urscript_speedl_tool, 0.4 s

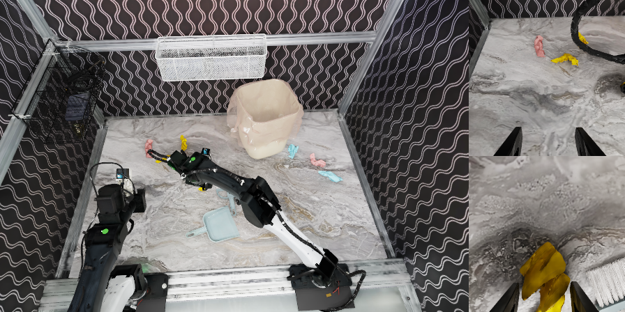R -120 950 509, 8 93 37, 98 -1 -21, 46. L -333 811 395, -5 58 81, 100 0 6, 50. Camera 974, 0 83 55, 100 0 0

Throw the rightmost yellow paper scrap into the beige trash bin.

speedl(in_tool([-0.002, 0.002, 0.004, 0.01, -0.01, 0.00]), a=5) # right
rq_move(153) # right
speedl(in_tool([0.000, 0.000, 0.000, 0.00, 0.00, 0.00]), a=5) # left
rq_move(116) # left
